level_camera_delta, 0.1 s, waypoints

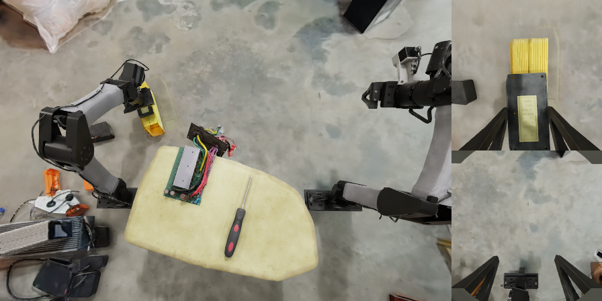R 445 581 340, -1 88 47, 100 1 -1, 92. L -357 839 469, -14 93 34, 94 2 33, 62. Camera 985, -1 96 29, 100 1 0

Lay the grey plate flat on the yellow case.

L500488504504499500459
